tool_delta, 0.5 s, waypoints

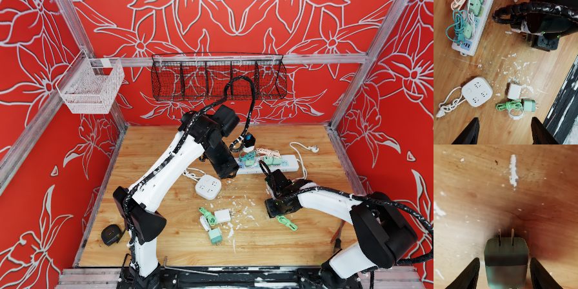R 229 855 380, -3 98 20, 97 -2 24, 58. L 30 602 411, 32 94 14, 42 -1 -91, 57. Camera 880, -1 76 65, 100 1 0

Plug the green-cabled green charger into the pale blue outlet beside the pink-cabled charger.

R502500504500500499499 L500500500500500500501
